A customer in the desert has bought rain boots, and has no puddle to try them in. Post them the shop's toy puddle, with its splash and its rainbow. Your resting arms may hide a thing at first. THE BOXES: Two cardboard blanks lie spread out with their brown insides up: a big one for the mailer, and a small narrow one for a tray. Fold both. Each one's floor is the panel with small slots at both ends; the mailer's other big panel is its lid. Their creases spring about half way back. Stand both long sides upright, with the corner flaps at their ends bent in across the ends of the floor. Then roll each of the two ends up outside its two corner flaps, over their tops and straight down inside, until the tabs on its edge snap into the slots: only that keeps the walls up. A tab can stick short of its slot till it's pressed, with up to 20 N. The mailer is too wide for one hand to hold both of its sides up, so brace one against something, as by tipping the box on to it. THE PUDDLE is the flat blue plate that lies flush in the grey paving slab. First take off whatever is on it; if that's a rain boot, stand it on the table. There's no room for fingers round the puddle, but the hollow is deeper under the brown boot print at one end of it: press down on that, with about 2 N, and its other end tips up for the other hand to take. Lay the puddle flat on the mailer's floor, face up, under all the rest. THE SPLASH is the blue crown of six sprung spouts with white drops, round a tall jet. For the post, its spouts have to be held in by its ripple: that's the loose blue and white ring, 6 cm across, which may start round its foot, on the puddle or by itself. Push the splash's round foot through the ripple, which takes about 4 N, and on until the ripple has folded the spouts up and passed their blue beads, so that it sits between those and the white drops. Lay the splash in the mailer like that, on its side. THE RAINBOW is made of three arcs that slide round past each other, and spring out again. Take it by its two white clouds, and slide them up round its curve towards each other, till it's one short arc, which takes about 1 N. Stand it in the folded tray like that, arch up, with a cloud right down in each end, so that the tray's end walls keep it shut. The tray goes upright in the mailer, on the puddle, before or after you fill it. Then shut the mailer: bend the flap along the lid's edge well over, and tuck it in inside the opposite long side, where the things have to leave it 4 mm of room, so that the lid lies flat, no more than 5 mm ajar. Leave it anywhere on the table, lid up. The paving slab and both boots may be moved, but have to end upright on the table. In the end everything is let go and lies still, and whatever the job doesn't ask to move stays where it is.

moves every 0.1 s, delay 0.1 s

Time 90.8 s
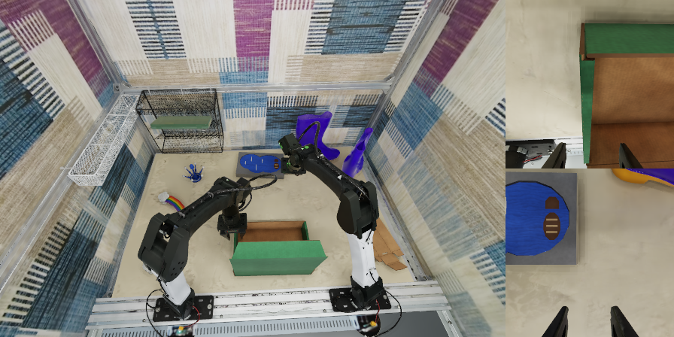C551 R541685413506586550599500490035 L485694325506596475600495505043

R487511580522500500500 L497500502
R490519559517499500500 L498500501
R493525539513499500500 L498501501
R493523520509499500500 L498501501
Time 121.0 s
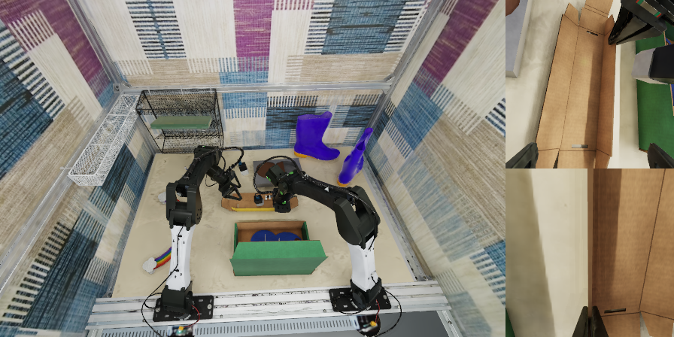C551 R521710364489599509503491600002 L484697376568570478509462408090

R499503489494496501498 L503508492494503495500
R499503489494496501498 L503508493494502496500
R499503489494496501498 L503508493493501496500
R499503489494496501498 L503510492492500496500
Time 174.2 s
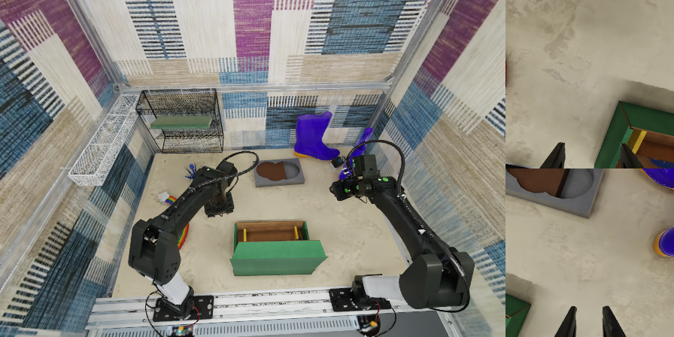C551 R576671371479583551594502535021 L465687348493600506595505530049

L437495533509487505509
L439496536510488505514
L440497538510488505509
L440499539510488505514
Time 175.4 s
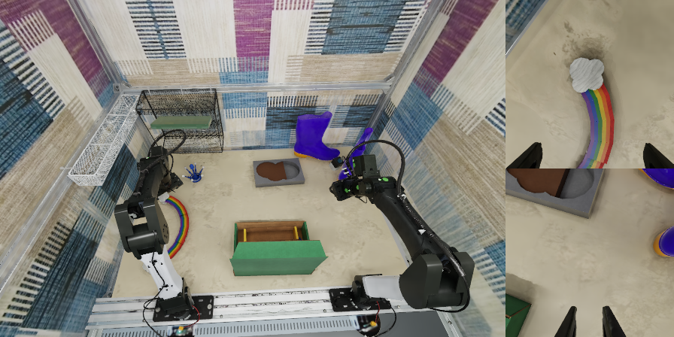C551 R576671371479583551594502535021 L404695377475595516568506573083

L473521518507494504500
L490516512506496503500
L497514510504497502500
L499508509504498502500
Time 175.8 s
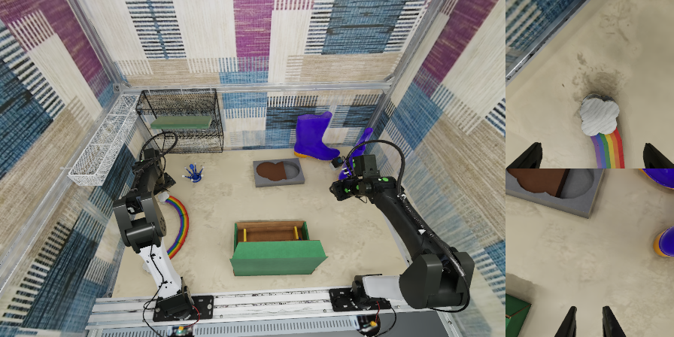C551 R576671371479583551594502535021 L398700380472594518564504577083

L499506507503498502500
L500504504
L501502503
L501502502
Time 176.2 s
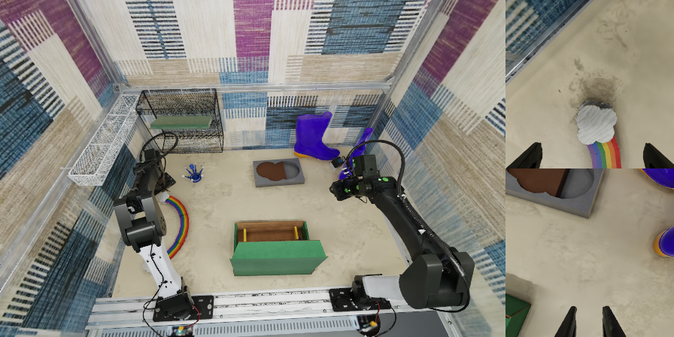C551 R576671371479583551594502535021 L397701382471593520563503577083

L501503502
L502503502
L501503502
L502503502
L502503501
L502503501
L501503501
L501502502
L501502502
L503515502
L505527503500500501500
L505527503
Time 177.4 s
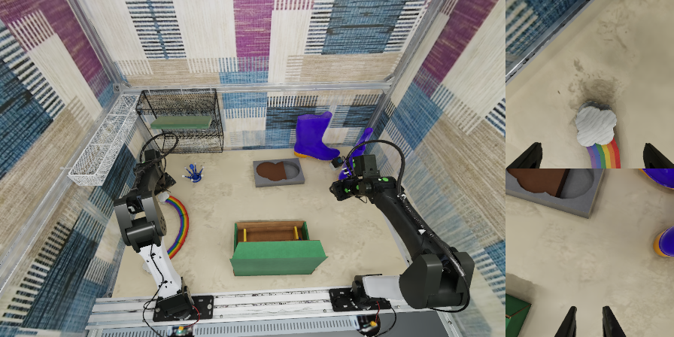C551 R576671371479583551594502535021 L397703381471593520563503577083

L503525505
L499521507
L498521506503499502500
L498522505
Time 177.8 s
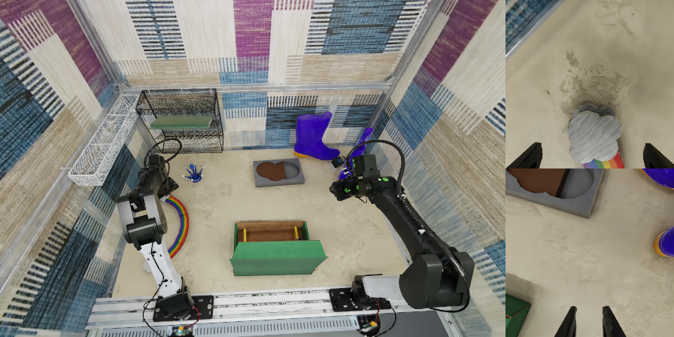C551 R576671371479583551594502535021 L398711382471594519564504577083

L498517504
L497513505
L497511505
L497512504
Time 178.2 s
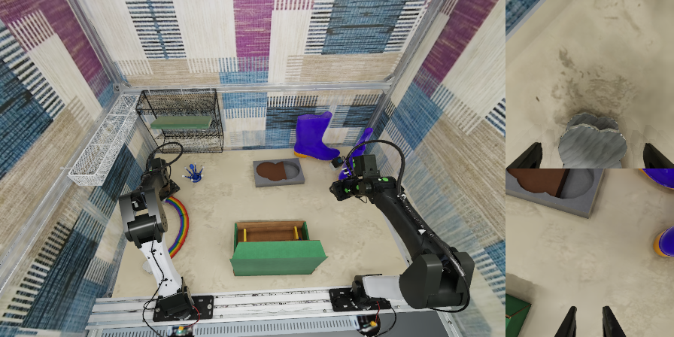C551 R576671371479583551594502535021 L398715382471594520564503577083

L498513502
L499511501
L500507501
L499502500
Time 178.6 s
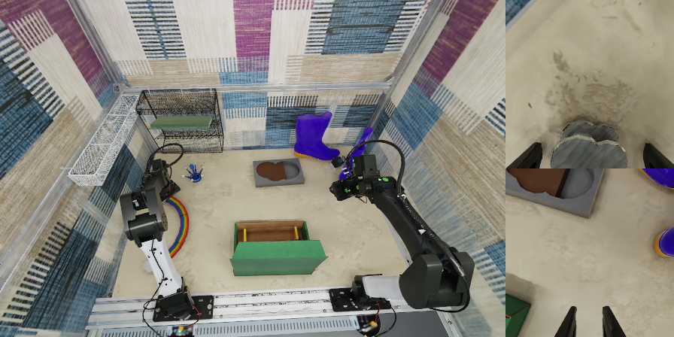C551 R576671371479583551594502535021 L398717383471593521564503577083

L498498498
L498499498
L499499498
L499499498
L499499498
L499499498
L499499498
L499499498
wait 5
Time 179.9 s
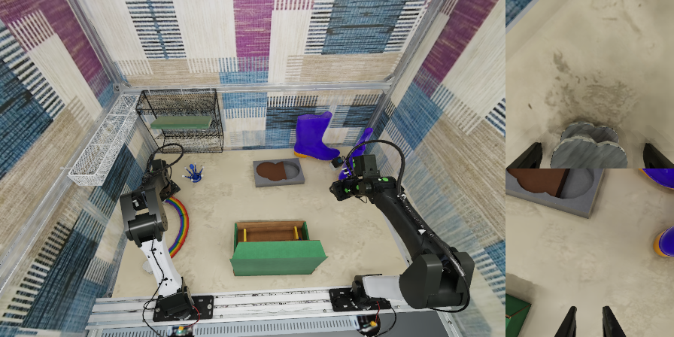C551 R576671371479583551594502535022 L398718383470593521564503577083

hold
L499499499499500500460
L500499499499500500460
L500499499500500499460
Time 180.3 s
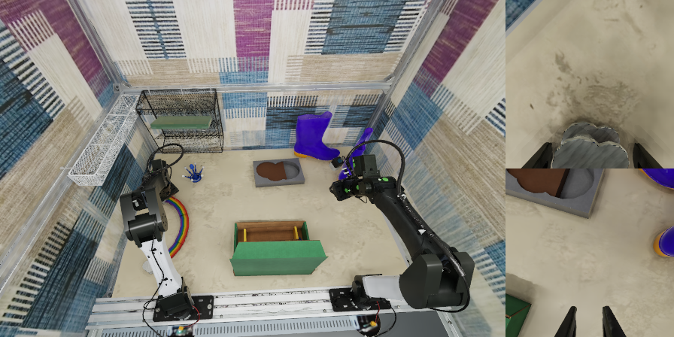C551 R576671371479583551594502535022 L397717383469593521564504577057

L501499501500501499473
L501499501500501499474
L501499501500501499474
hold
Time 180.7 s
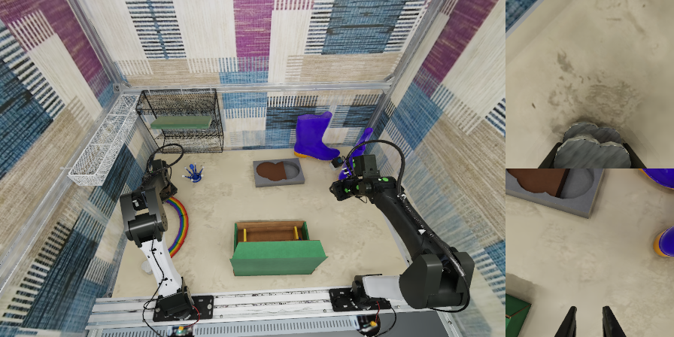C551 R576671371479583551594502535022 L397717383469593520564504577047

hold
hold
hold
hold
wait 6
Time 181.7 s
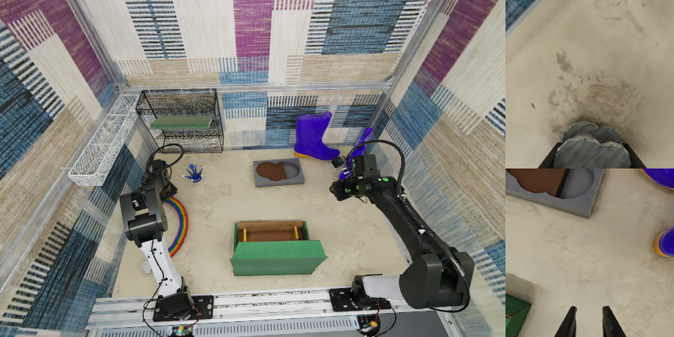C551 R576671371479583551594502535022 L397717382470593520564504577047

hold
L500499502
L500499502
L500499502
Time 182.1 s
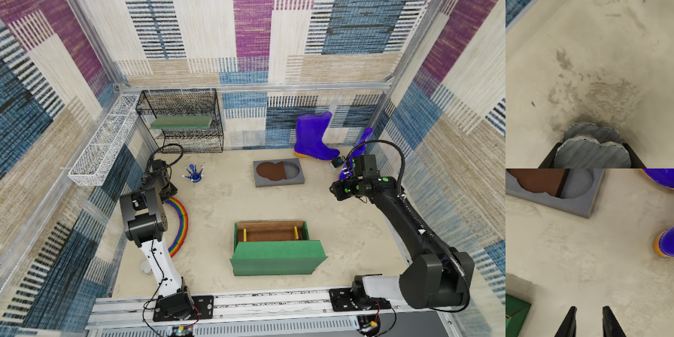C551 R576671371479583551594502535022 L397718382470593520564504577047

R490496504500498501500 L501471506
R480492507500496503500 L502443509502500500490
R474491509499495504500 L514427515507500498490
R474493508499495505500 L529425514511501496490
R476497505498495505506 L541433509512501492490
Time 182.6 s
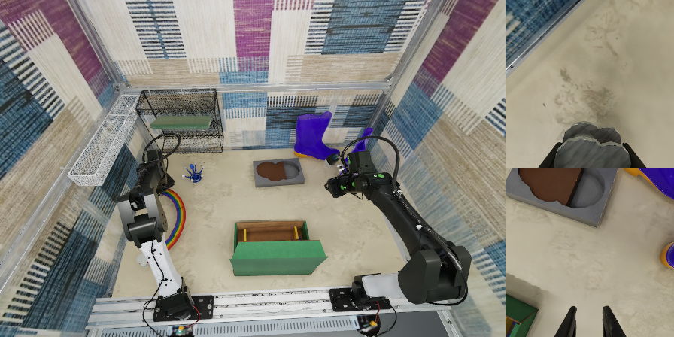C551 R571669374475582551592503539022 L397703387471593524564501576047

R476499504497495505506 L549439512513502490490
R475498505497495505506 L549442516515502489490
R475496506498495505500 L548443517517501488490
R475497505498495505500 L549441519519501488490
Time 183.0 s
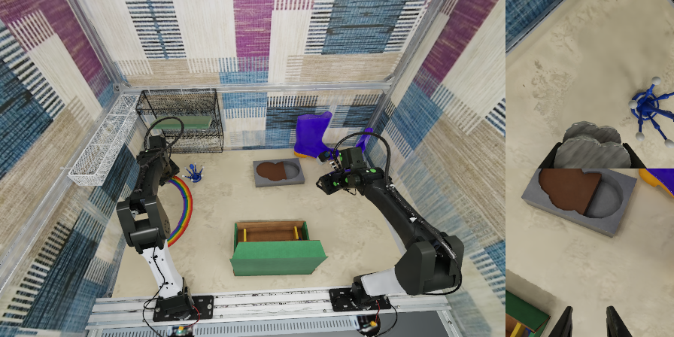C551 R562668376468582548589508546029 L412683392481590538567484572047

R475497505498495505500 L550439522520501487490
R475497505497495505505 L552438525522501487490
R475497506498495505505 L553438526523501486490
R475497505498495505505 L555440525523501486490
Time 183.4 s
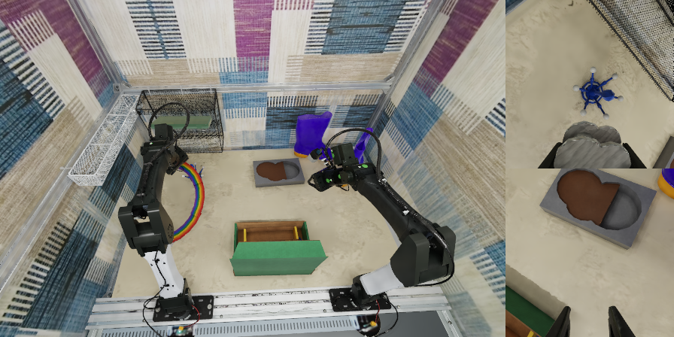C551 R554667379462581545585512551034 L427667398492584553567465566047

R475498505497495505500 L555439528525501485490
R475497506498495506500 L556438530527501485490
R475497506498495506500 L557437531529501484490
R475497505498495505500 L558443533531501483490
